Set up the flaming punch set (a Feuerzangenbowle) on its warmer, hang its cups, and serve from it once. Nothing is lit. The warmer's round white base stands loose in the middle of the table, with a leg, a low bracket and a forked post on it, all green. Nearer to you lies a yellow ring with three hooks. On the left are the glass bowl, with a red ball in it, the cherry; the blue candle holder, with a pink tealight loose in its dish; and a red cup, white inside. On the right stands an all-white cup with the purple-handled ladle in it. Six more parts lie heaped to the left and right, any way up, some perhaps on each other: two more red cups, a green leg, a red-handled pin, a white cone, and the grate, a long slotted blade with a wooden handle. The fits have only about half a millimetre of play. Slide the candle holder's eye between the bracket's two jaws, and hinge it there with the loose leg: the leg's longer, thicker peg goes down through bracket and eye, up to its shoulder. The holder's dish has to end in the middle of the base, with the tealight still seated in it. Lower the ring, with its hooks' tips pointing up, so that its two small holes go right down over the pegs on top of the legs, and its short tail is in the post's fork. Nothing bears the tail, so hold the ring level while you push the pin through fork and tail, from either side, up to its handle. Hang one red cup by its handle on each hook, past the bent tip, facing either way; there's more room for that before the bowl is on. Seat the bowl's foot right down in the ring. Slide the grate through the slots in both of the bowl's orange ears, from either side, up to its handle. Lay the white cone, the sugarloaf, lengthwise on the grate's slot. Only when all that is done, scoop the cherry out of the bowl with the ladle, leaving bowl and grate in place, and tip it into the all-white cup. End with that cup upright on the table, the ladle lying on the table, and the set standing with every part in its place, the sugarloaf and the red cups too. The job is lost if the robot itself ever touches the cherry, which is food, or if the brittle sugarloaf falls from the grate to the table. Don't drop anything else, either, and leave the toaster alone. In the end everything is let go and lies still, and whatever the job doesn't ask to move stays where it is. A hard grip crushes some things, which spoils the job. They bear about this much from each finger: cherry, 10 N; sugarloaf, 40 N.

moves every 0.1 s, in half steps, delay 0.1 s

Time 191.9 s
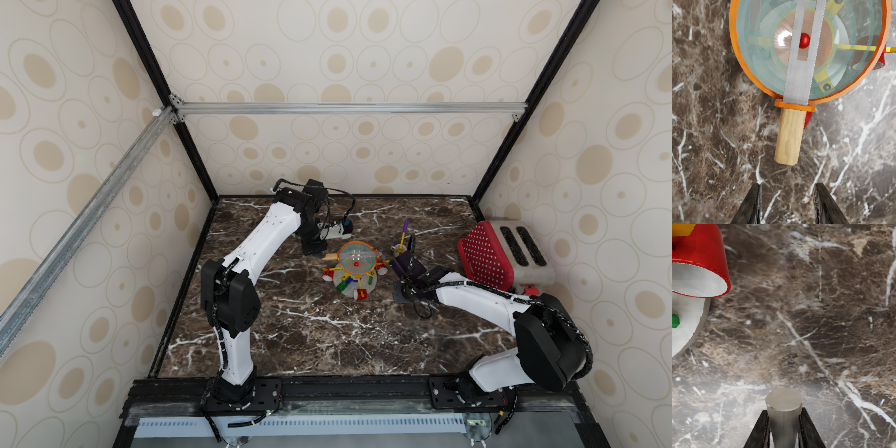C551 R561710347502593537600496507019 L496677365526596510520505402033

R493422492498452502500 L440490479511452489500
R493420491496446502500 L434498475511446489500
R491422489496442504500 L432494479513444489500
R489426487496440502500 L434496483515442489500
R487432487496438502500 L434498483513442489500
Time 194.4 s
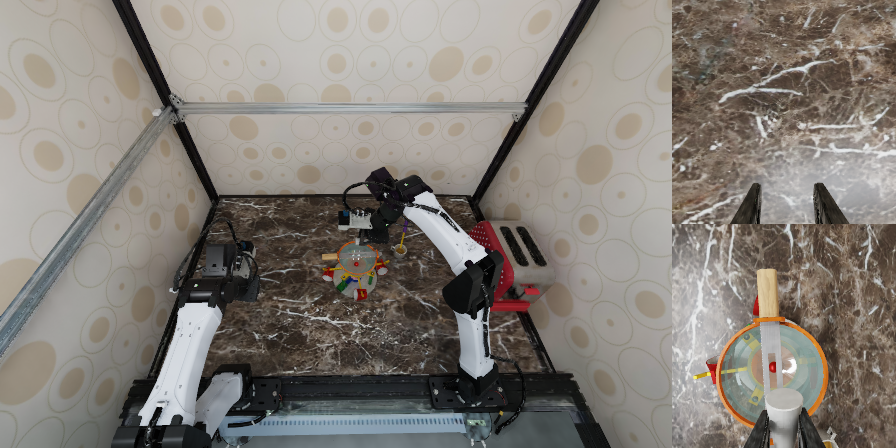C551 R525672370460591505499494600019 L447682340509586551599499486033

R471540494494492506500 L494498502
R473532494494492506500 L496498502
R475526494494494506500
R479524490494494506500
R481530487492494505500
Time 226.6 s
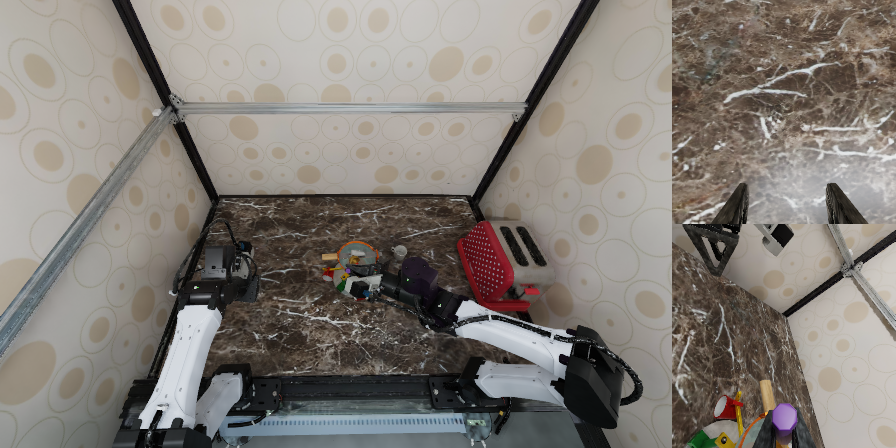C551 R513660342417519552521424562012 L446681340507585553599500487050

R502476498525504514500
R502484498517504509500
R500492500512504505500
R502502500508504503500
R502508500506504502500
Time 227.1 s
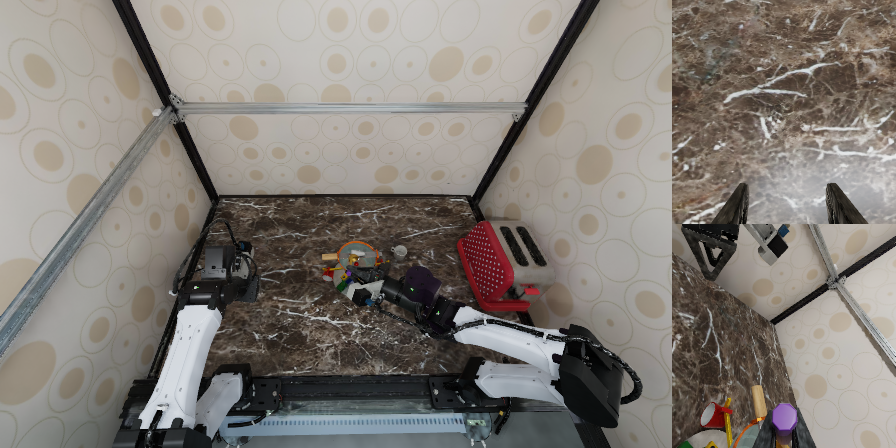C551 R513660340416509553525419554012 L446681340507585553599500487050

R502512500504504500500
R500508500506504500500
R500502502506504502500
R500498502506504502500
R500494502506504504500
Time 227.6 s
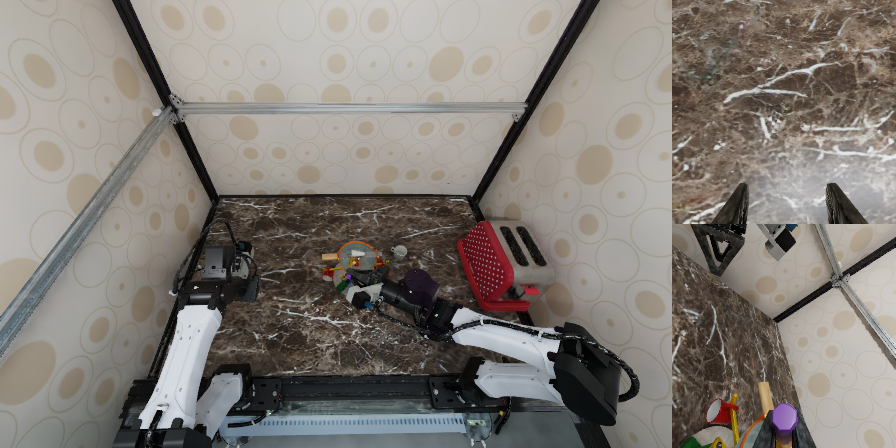C551 R513662340416510553524419554012 L446681340507585553599500487050

R502494502506504502500
R502494502506504502500
R502496502
hold
hold
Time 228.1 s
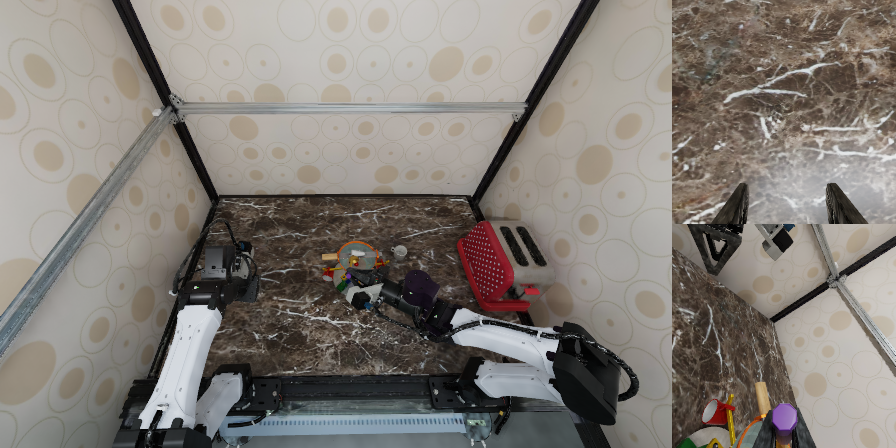C551 R513662340416508554526418552012 L446681340507585553599500487050

hold
hold
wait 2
R500506500500500502500
R500512502502500506500
R500524502
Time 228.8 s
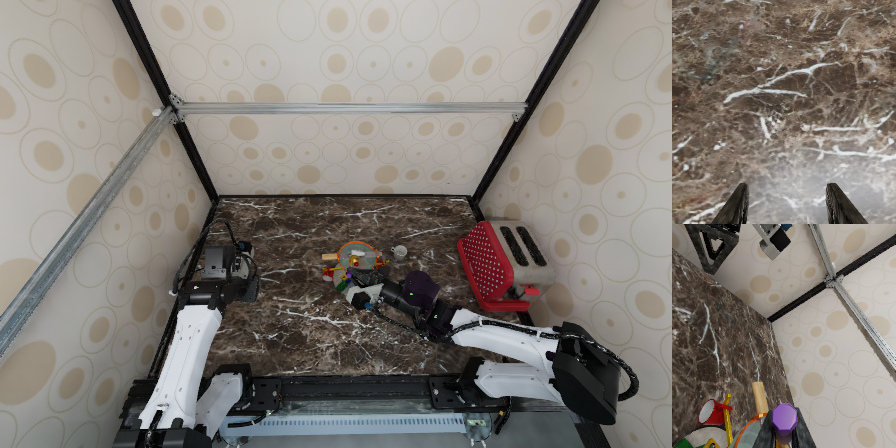C551 R514662340417507555526418551012 L446681340507585553599500487050

R500530504
R500526504
R500520504504500506500
R498526502502498504500
R498532502500496502500
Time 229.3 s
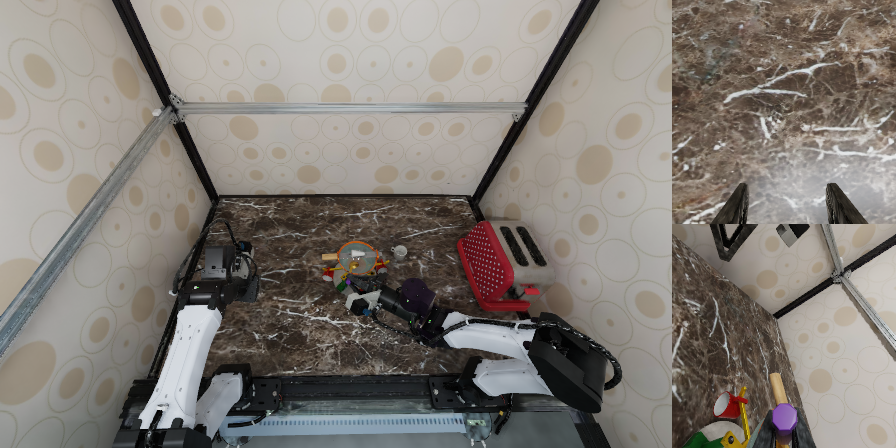C551 R514671340417508555526418551012 L446681340507585553599500487050

R499524510
R499512518
R498502524
R496500526
R494502527
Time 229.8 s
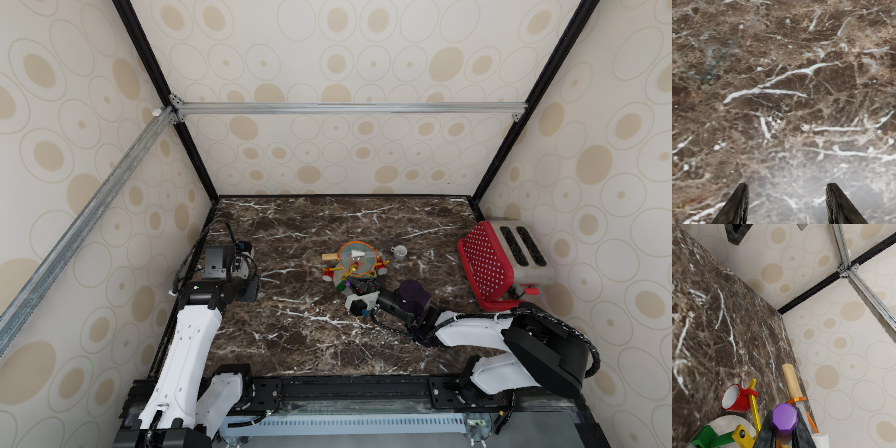C551 R514678343417510555525418552012 L446681340507585553599500487050

R492498529502496502500
R490490529504496504500
R486486529502496504500
R488484529504496504500
R490484527504496506500
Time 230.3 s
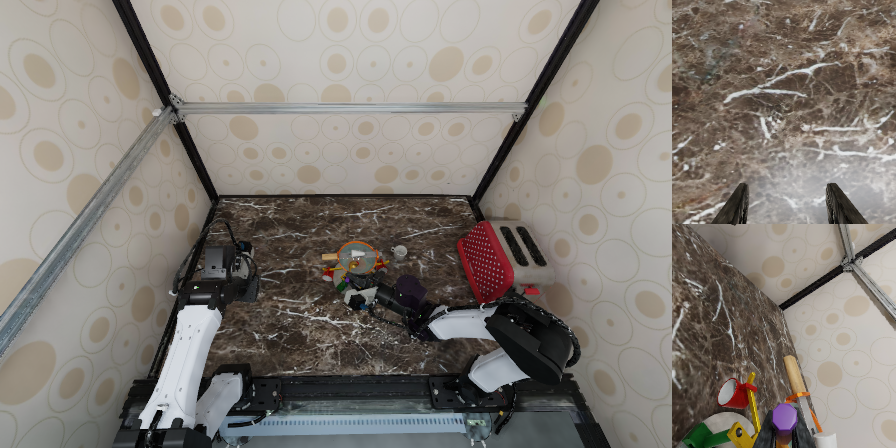C551 R513681348417511555525418552012 L446681340507585553599500487050

R494486525504496504500
R496490522502496504500
R500488520504496504500
R503490518502496504500
R505492516502496504500
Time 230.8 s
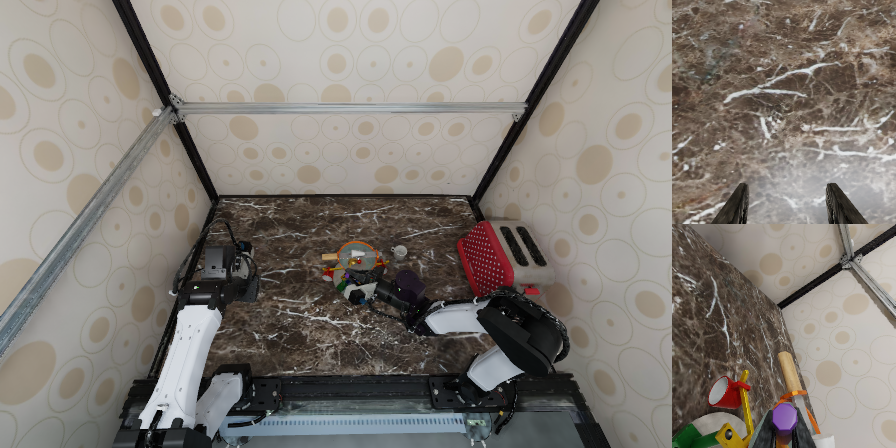C551 R514681351417510555525418552012 L446681340507585553599500487050

R507494513
R509498509
R511502507500498502500
R509508493
R507514481496498498500
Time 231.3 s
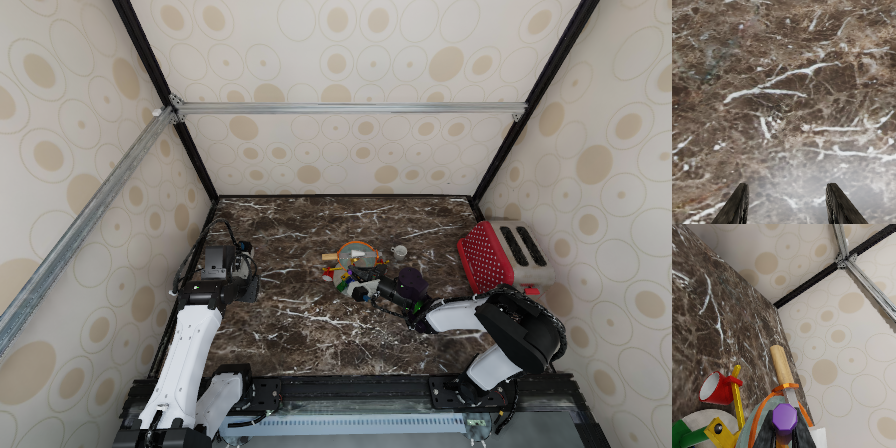C551 R516681353417508556526418551012 L446681340507585553599500487050

R508524473485496493500
R510534469473498486500
R510530469463498483500
R510528471454498482500
R511522483450498482500
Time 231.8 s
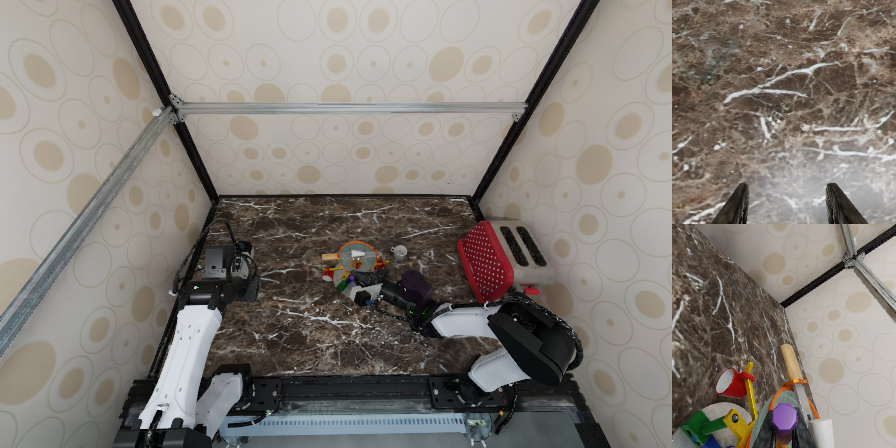C551 R517681349417513554523420555012 L446681340507585553599500487050

R507518491446500482500
R506512494447500484500
R505506492447498484500
R507506489447498484500
R509504489447498486500
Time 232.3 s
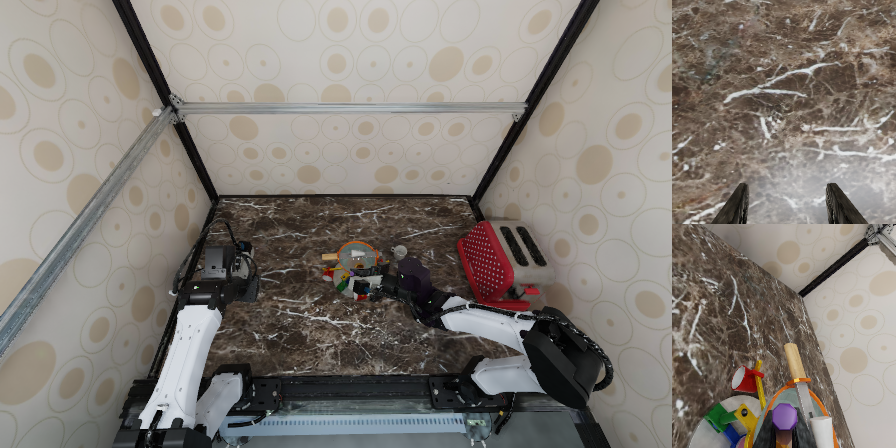C551 R517677349419529550519431570012 L446681340507585553599500487050

R509500489447498486500
R509496489447498486500
R507494489447498486500
R505494492447498488500
R506500494445498486500
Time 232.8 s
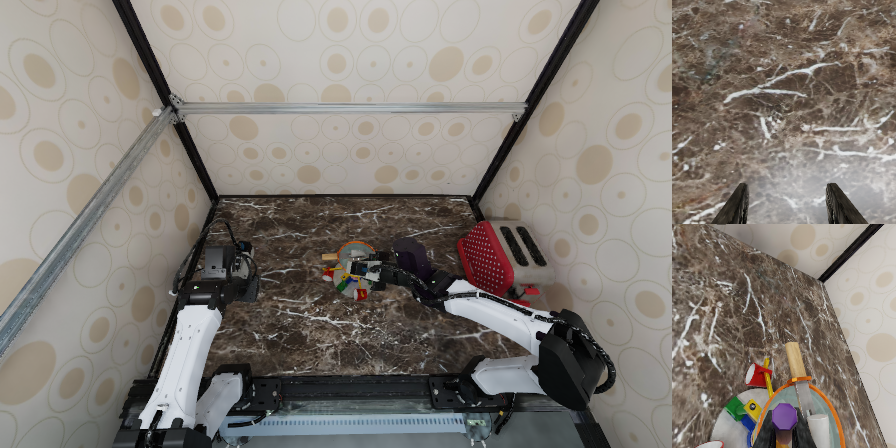C551 R517672351421544543515447583012 L446681340507585553599500487050

R506500494445498486500
R506494496445498488500
R504488496447498488500
R504490500449498490500
R502492502451498490500
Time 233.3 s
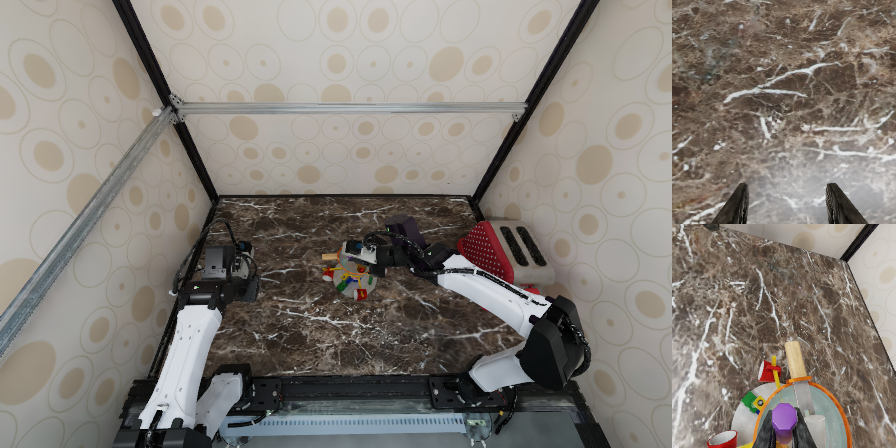C551 R516669354425557532513465593012 L446681340507585553599500487050

R504494502453498490500
R506492500455498492500
R506482496459498493500
R506472494463500495500
R507462489470500496500
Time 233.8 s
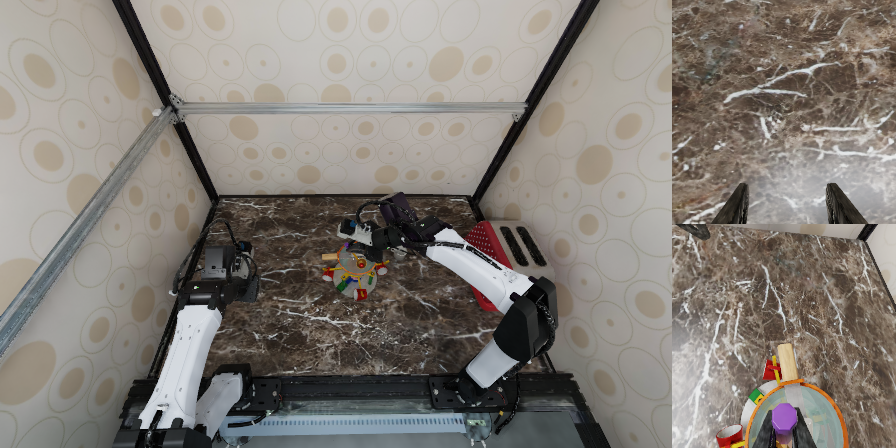C551 R514665360428567521512483598012 L446681340507585553599500487050

R509456483476500498500
R509450485482498501500
R505446488486498503500
R503464488486498503500
R505484486484498501500
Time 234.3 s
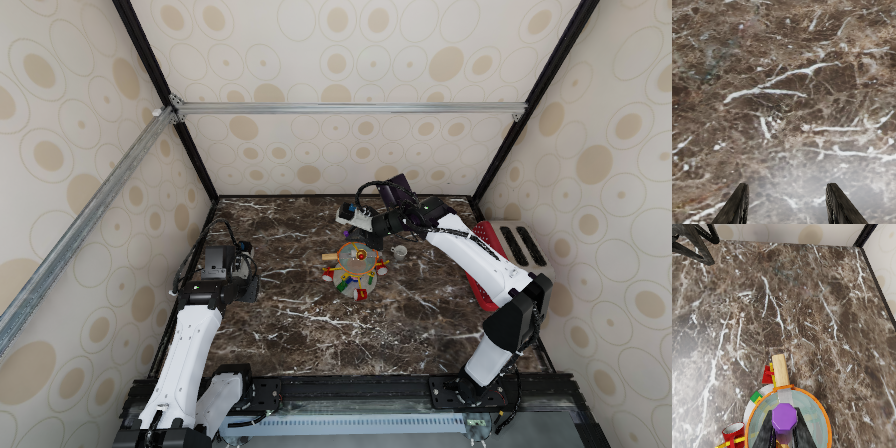C551 R513654362428567520512485598012 L446681340507585553599500487050

R507502483482498499500
R507506485484500499500
R507500485486500501500
R505498488488500503500
R505496490488500503500
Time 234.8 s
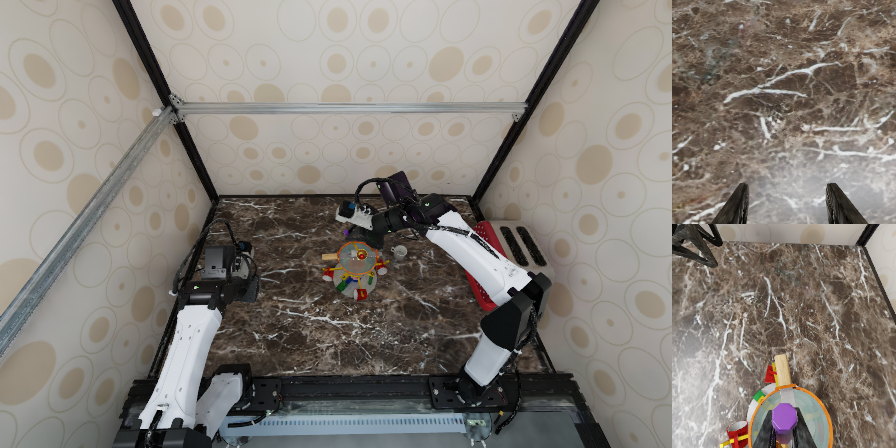C551 R513653361428568517512487598012 L446681340507585553599500487050

R504494494492500503500
R502496496
hold
hold
hold
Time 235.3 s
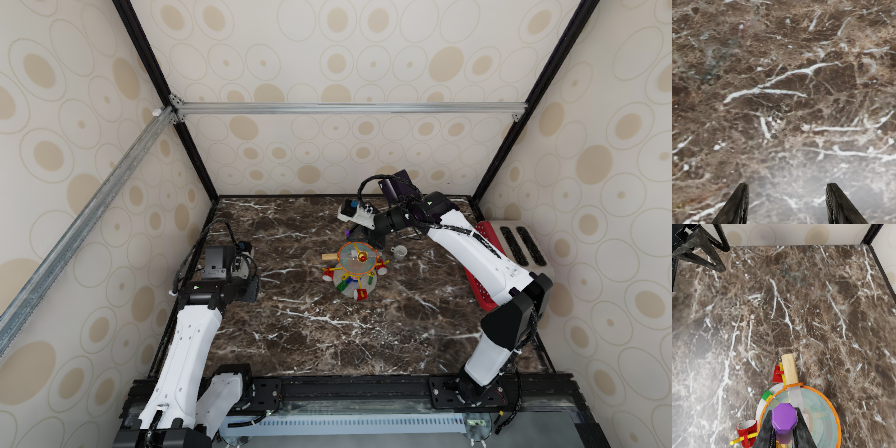C551 R514652360427567515512492599012 L446681340507585553599500487050

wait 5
R526498500498488494500
R552492498497476490500
R569482515501472492500
R574478520506470494500
R553486508506472496500
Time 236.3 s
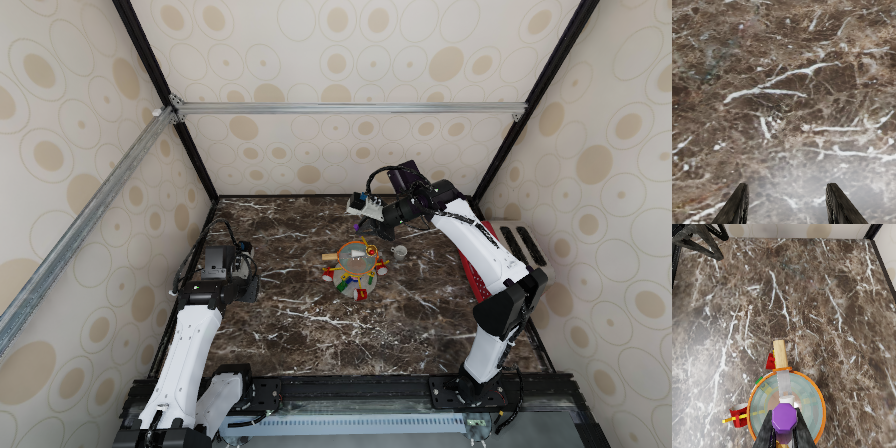C551 R520651364429569511508492599012 L446681340507585553599500487050

R547502510508472495500
R548516518510472495500
R542516519510474497500
R544530525510476497500
R544542521510472497500
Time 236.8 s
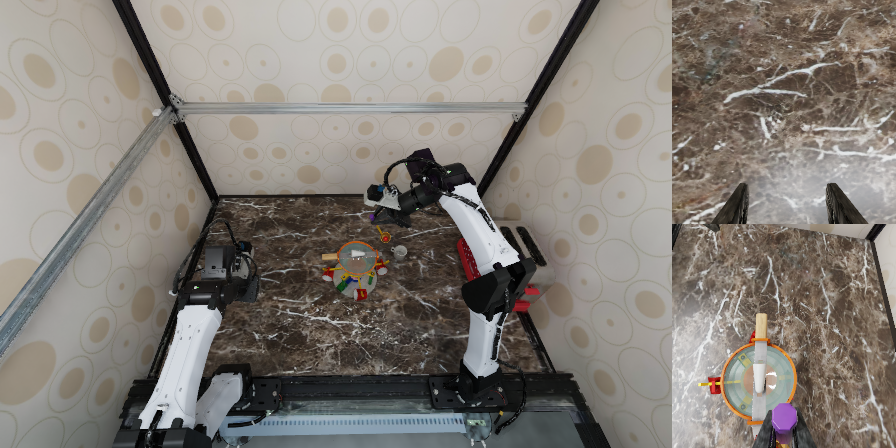C551 R533652374430571508496486599012 L446681340507585553599500487050

R531536514510474497500
R529544514510474497500
R531552514510474497500
R527544508508476497500
R529558510504476496500
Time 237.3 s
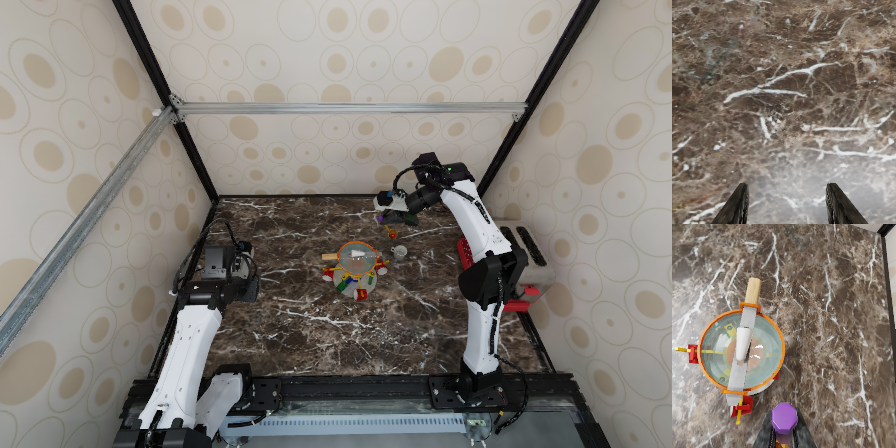C551 R540660381431572505485479597012 L446681340507585553599500487050

R529570508502476496500
R524560504500480496500
R526562504500482496500
R526558504500482498500
R524558504500484498500
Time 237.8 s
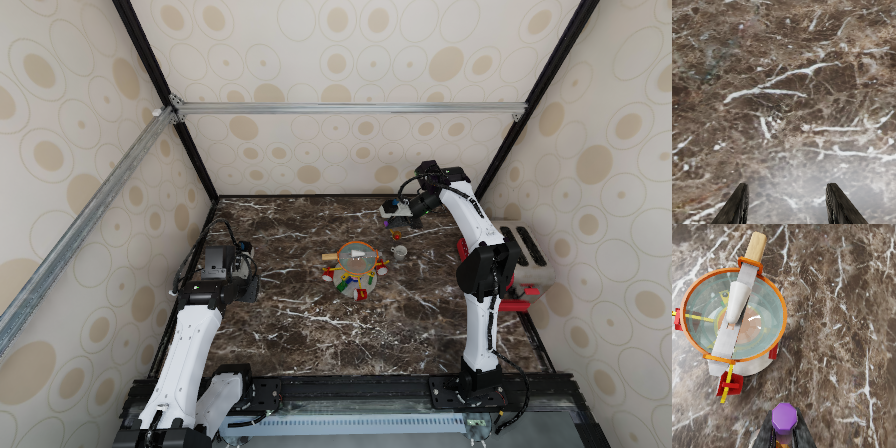C551 R545671385433574500476478595012 L446681340507585553599500487050

R522556504498486498500
R518548501498488498500
R514540497500490498500
R512534495498490498500
R509526493498492498500
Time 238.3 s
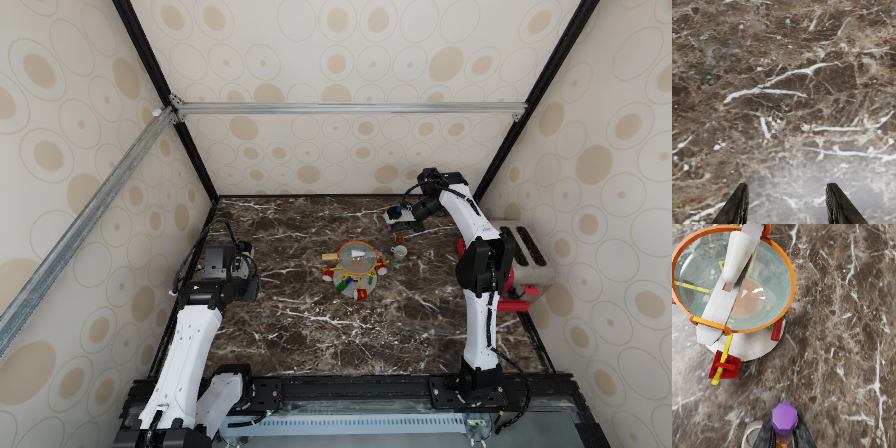C551 R550681387433575497470478593012 L446681340507585553599500487050

R508522493498494498500
R507520491
R509524487496496498500
R511524487496496498500
R511518487
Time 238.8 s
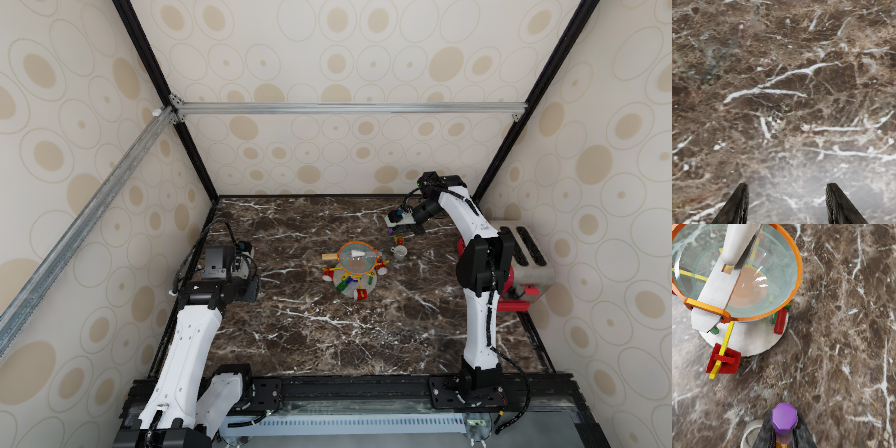C551 R552685388434575495469478593012 L446681340507585553599500487050

R507510489
R503504488
R501500488
R501500486
R501500486
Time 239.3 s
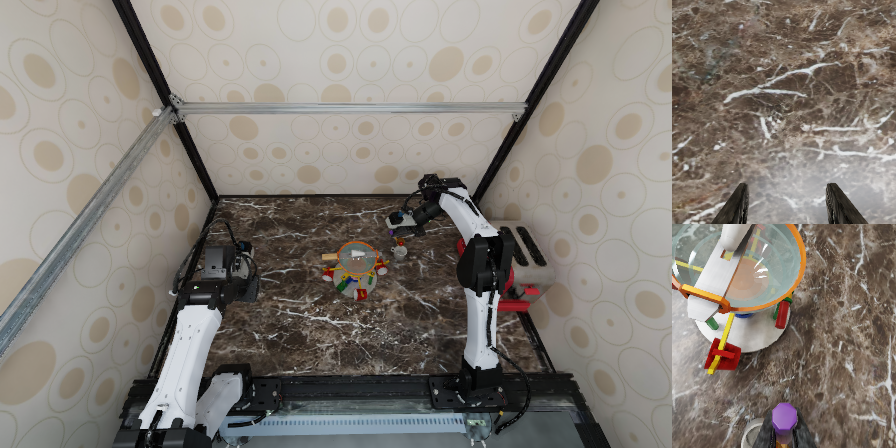C551 R553687388434575496469478593012 L446681340507585553599500487050

R503500486
R503498486
R503498486
R501496488
R501494492
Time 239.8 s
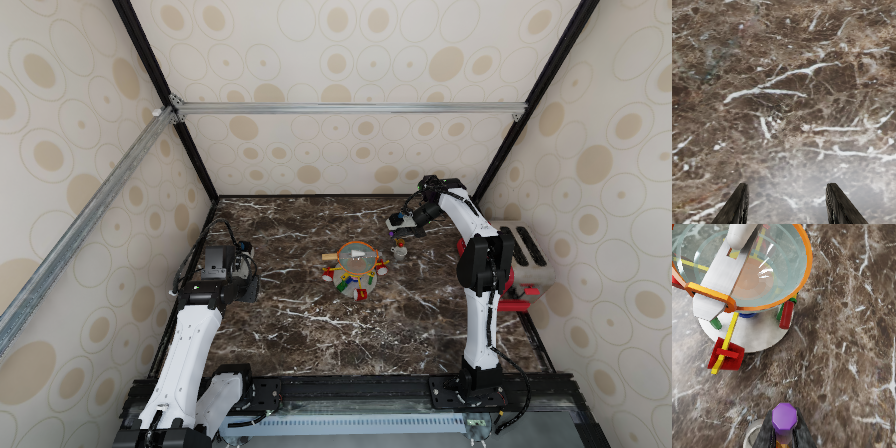C551 R553688387434575494468479592012 L446681340507585553599500487050

R502490496
R502490498
R500490500
R500490502
R500492502
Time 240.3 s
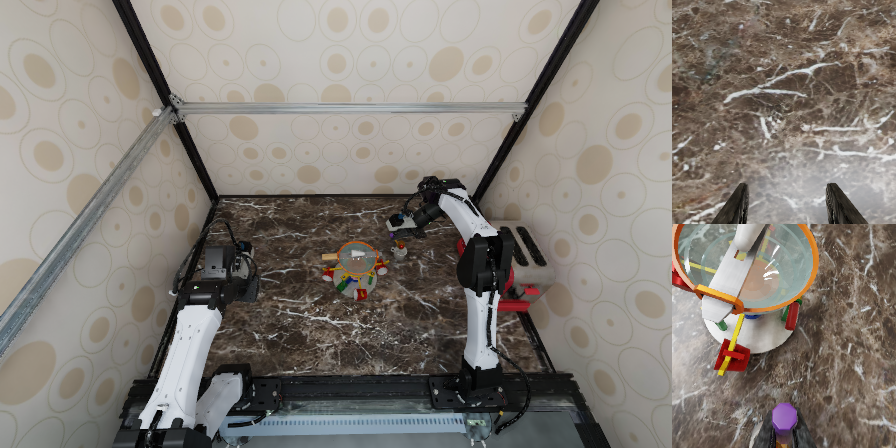C551 R553688386434575493468481593012 L446681340507585553599500487050

R500494502
R500496502
hold
hold
hold
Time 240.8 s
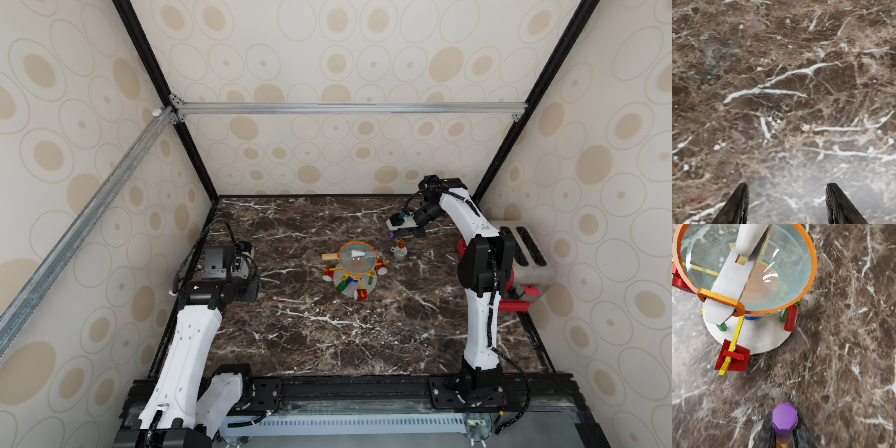C551 R553687386434575493468480592012 L446681340507585553599500487050

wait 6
R499500510515498507500
R499500518529498514500
R501502508535498517500
R500496504536498521500
R498492504536496521500
R496494504536496523500
